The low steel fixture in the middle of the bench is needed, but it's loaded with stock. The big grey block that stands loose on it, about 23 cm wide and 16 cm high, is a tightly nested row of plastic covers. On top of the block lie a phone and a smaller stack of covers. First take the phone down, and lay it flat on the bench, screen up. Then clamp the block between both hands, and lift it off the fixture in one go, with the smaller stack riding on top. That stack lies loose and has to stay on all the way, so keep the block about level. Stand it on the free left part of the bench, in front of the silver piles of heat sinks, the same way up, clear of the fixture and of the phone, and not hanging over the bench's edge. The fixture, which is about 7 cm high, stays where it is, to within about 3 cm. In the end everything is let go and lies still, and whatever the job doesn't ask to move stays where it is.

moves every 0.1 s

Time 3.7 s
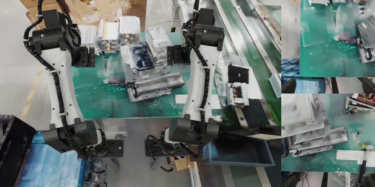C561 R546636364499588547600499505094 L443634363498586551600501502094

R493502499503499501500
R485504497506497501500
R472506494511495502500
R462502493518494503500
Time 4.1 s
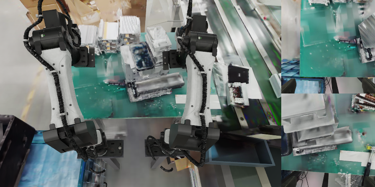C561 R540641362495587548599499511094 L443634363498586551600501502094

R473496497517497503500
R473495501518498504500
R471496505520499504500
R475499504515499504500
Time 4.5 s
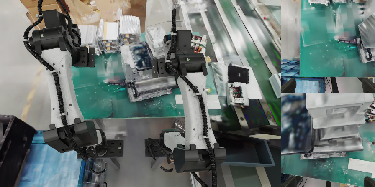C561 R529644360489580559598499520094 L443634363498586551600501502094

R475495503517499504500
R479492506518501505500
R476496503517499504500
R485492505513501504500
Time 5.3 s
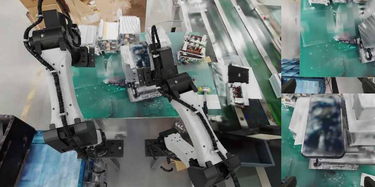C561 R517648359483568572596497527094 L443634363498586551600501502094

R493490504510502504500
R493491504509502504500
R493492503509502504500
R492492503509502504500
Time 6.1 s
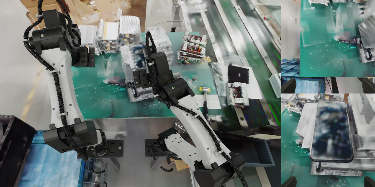C561 R513648360481562576596496527094 L443634363498586551600501502094

R500491502504502503500
R500491502504502503500
R500493502503502503500
R500495502502501502500
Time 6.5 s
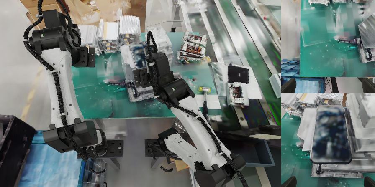C561 R513647360481559578597497526094 L443634363498586551600501502094

R500497501
hold
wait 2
R499502506
R497504512
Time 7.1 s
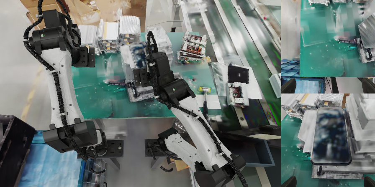C561 R513646361481558579597498525094 L443634363498586551600501502094

R494508521
R493511529
R491515529
R490514525500496500500
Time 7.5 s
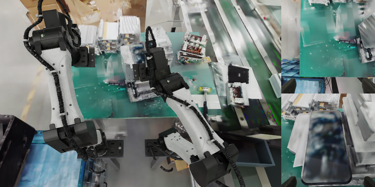C561 R512650369484559579598498522094 L443634363498586551600501502094

R489512518501495500500
R491508514502495500500
R492506509501495500500
R494505505501495499500
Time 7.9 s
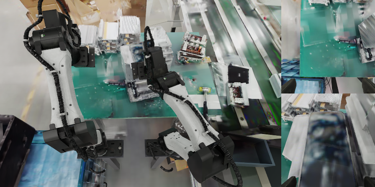C561 R511652373483558579597498523094 L443634363498586551600501502094

R496504503500496499468
R496504502500496499468
R497504501499496498484
R497504501499496498484
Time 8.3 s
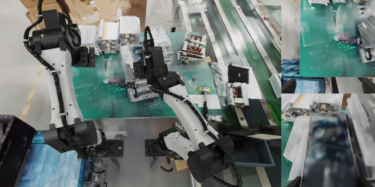C561 R510652373482557580597499524079 L443634363498586551600501502094

R498504501499497498484
R498499500499497499490
R498495498
R499486494
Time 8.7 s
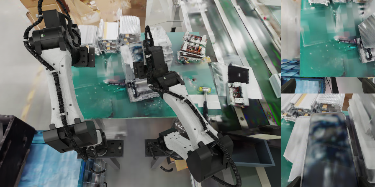C561 R510652374480557580597498525079 L443634363498586551600501502094

R500478490
R500479491
R500481493
R499483496
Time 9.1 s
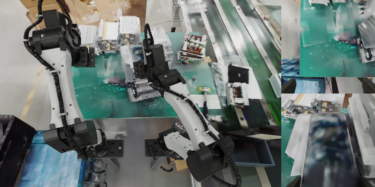C561 R511651372481560578597497526079 L443634363498586551600501502094

R499483497
R499483497
R499483497
R498484498503500501490
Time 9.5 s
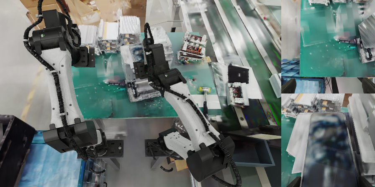C561 R511650371481562577596497526079 L443634363498586551600501502094

R498485500504500502490
R498487502504501502490
R500490503503501502490
R500492502503501502490
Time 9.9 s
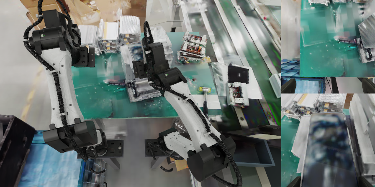C561 R510648371480561577596497527079 L443634363498586551600501502094

R501494502
R501496502
R501496502
R500497502
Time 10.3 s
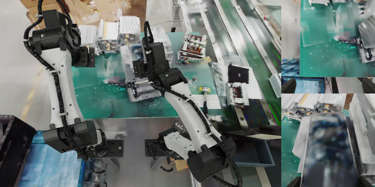C561 R510647371480560578596497527079 L443634363498586551600501502094

R500498502
R500498502
R500498502
hold
hold
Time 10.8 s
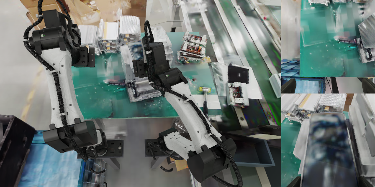C561 R510647371479559578596498527079 L443634363498586551600501502094

hold
hold
R501502500
R501502500
R501502500
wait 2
R497498495500496499490
R494495491500491499490
R488491483500484499490
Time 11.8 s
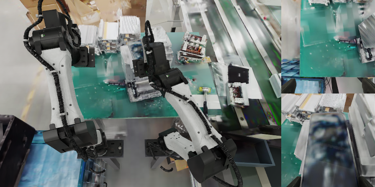C561 R509646371478558579596498528079 L443634363498586551600501502094

R482489476499477499490
R474492468498472498490
R468495463498469498490
R463506461498469498490
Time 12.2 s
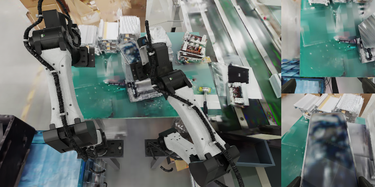C561 R503642365462556574588498547079 L443634363498586551600501502094

R459515460497469498490
R467518468497475497490
R470531472496476497490
R471538476497477497490
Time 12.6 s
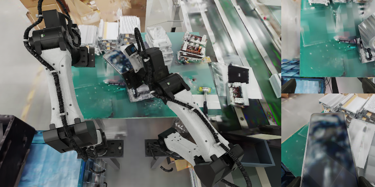C561 R494646358447557563576498565079 L443634363498586551600501502094

R472534479498478498490
R470533480499477499490
R468530483501475500490
R471529485501477501490
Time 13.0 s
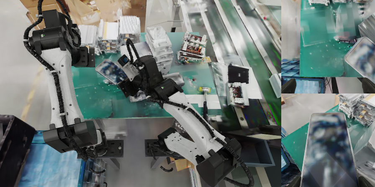C561 R487655354438558553564498577079 L443634363498586551600501502094

R470535485499476500490
R470538485499474500490
R472534485500476500490
R472538484500474501490
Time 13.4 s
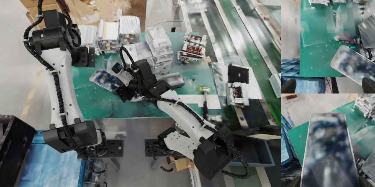C561 R480666353431560542550498586079 L443634363498586551600501502094

R472538483500473502490
R475534484500475502490
R476537483499474502490
R476538483499473502490
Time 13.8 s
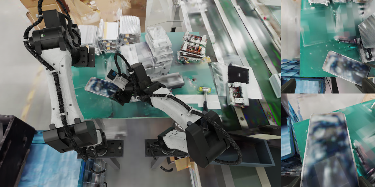C561 R474676353425560529534497594079 L443634363498586551600501502094

R478535483499474502490
R480539482498476502490
R481540481498476503490
R483537481498479503490
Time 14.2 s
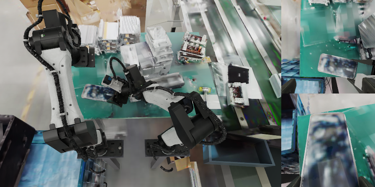C561 R468687354422560518519497598079 L443634363498586551600501502094

R485541480497481503490
R486539479497483503490
R488534480497484503490
R491532481496487503490
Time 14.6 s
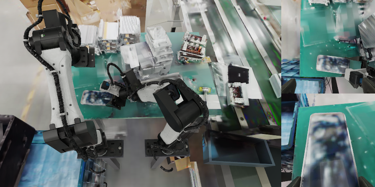C561 R464697354421560512511495599079 L443634363498586551600501502094

R494527482496489503490
R496527482495490502490
R498523480494491501490
R499522478494491501490
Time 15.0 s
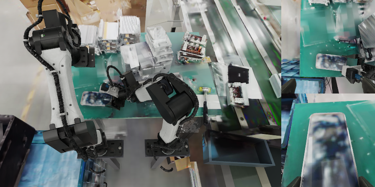C561 R462702356420559512510493599079 L443634363498586551600501502094

R501521476494491501490
R502523476493491501490
R503523475492491500490
R502522476492491500490
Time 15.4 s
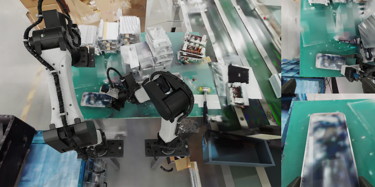C561 R462705356419558512509493599079 L443634363498586550600501502094

R503521476492492500490
R503520475492492500490
R504518475492492500490
R504516475492492500490
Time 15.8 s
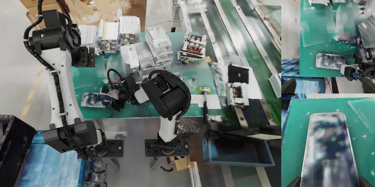C561 R462707356419558512509492599079 L443634363498586550600501502094

R504515475492492499490
R504515474491492499490
R504515474491492499490
R504515474491492499490
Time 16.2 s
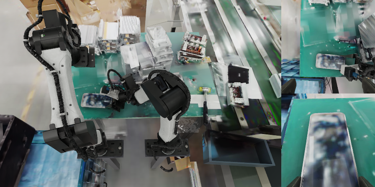C561 R462708355419558511508493599079 L443634363498586550600501502094

R504513477492492499490
R502508483494494500490
R502504489496496499490
R502504492496498499490
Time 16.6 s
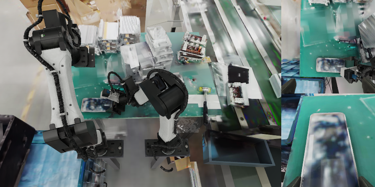C561 R462710351418557504503497600079 L443634363498586550600501502094

R502503495497499499490
R502503497
R502502499
R501502499
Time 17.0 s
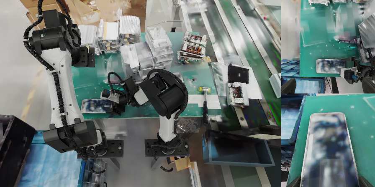C561 R462710350418557502502499600079 L443634363498586550600501502094

R501502500
R501502500
R501502500
R501502500
R501502500
R501502500
R501502500
R501502500
R501502500499500499516
R501502500499500499516
R501501500500500499513
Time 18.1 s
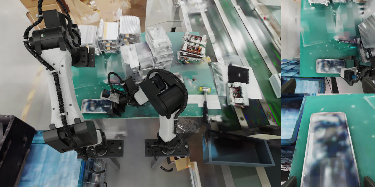C561 R462710350418558502501499600093 L443634363498586550600501502094

hold
hold
hold
hold
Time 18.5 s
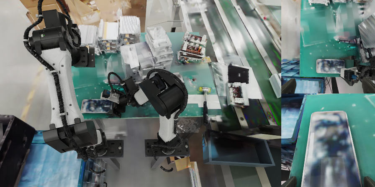C561 R462710350418558501501500600093 L443634363498586550600501502094

R500499502
R500492501
R501485501
R507469495499502500500
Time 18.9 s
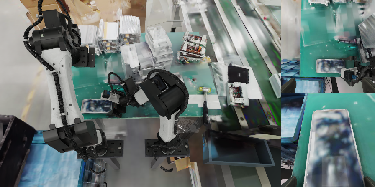C561 R463710348419559500501502600093 L443634363498586550600501502094

R511454492498504501500
R524441488494509502500 L503502503501499498500
R537441484487514501500 L507504506501498495500
R552448486478523500500 L513508512503497491500
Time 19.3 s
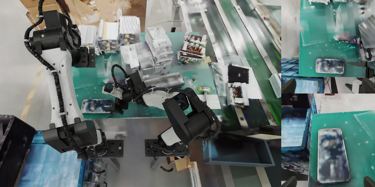C561 R469688347416554508509499600093 L443635363499587550600499503094

R561456487471528501500 L520509518505496487500
R562466492465533503500 L526511523506495483500
R559470496463535505500 L529509526507494480500
R553470503463536509500 L531508528508493478500
